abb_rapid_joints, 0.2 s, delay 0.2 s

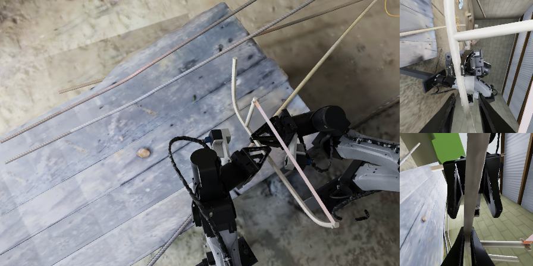R joints 20 69 22 66 -56 -61, 230 2 287, 22 96 18, 19 -22 96, 11. L joints -18 56 54 -34 63 -59, 183 12 305, 7 -96 -28, 7 -27 96, 40. Camera 64 263 1253, 25 -15 -96, -51 -86 0
T_ROB_R: MoveAbsJ [20.4,68.9,21.5,66.0,-55.7,-60.9], vmax, fine, tool0;
T_ROB_R: g_MoveTo 11.2;
T_ROB_L: MoveAbsJ [-18.2,56.1,53.7,-34.2,62.7,-59.5], vmax, fine, tool0;
T_ROB_L: g_MoveTo 39.9;

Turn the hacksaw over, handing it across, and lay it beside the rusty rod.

T_ROB_R: MoveAbsJ [20.0,69.1,21.4,67.9,-56.6,-63.4], vmax, fine, tool0;
T_ROB_R: g_MoveTo 0.0;
T_ROB_L: MoveAbsJ [-14.0,56.5,55.6,-42.6,64.4,-55.0], vmax, fine, tool0;
